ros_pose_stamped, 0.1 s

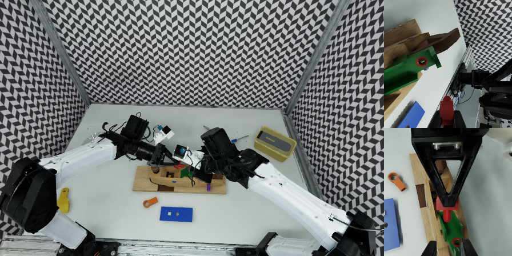R 238 -39 211, 35 59 -73, 93 -25 25, 25. L 262 18 182, -11 -89 -44, -33 -38 86, 11. Camera -110 -51 817, 65 2 -76, 4 -100 1
right_pose: {position: {x: 0.2383, y: -0.0394, z: 0.2110}, orientation: {x: -0.710, y: -0.600, z: -0.350, w: 0.118}}
right_gripper: {position: 0.0247}
left_pose: {position: {x: 0.2622, y: 0.0179, z: 0.1818}, orientation: {x: 0.831, y: -0.172, z: 0.043, w: 0.528}}
left_gripper: {position: 0.0111}

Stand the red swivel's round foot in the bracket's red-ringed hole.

right_pose: {position: {x: 0.2373, y: -0.0421, z: 0.2131}, orientation: {x: -0.711, y: -0.599, z: -0.349, w: 0.118}}
right_gripper: {position: 0.0257}
left_pose: {position: {x: 0.2634, y: 0.0164, z: 0.1806}, orientation: {x: 0.836, y: -0.164, z: 0.042, w: 0.522}}
left_gripper: {position: 0.0000}
